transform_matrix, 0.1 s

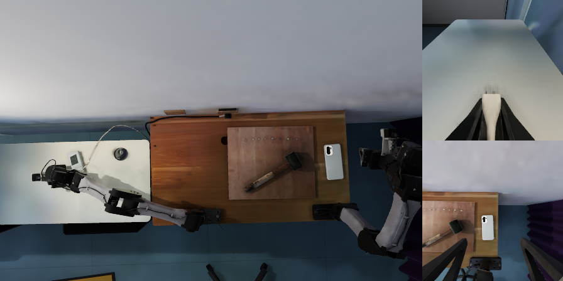R 272 -354 309, 45 -1 -89, 0 -100 2, 92. L 208 994 0, 0 85 -53, 100 0 0, 28. Camera 271 238 1450, 5 0 -100, -4 -100 0
right matrix: 0.892 0.003 0.452 0.272 0.010 -1.000 -0.012 -0.354 0.452 0.015 -0.892 0.309; gripper: 0.092
left matrix: 0.004 1.000 -0.003 0.208 0.529 0.000 0.849 0.994 0.849 -0.005 -0.529 0.000; gripper: 0.028

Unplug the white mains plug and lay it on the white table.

left matrix: 0.003 1.000 0.007 0.212 0.521 -0.008 0.853 0.995 0.853 0.001 -0.521 0.005; gripper: 0.000
